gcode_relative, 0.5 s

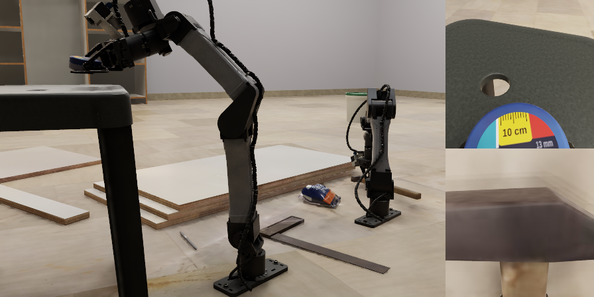R 200 -618 39, -2 4 -100, -37 -93 -3, 22. L 241 586 501, 19 93 -33, 98 -20 1, 60. Camera -674 1051 503, 71 -68 -18, -69 -72 0

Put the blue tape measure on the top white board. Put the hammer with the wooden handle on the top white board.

T1 G91 G1 X57.2 Y18.4 Z45.2 A-1.3 B-1.3 C25.1 S0.0
T2 G91 G1 X56.7 Y-96.3 Z-1.1 A-0.1 B6.2 C-25.7 S19.6
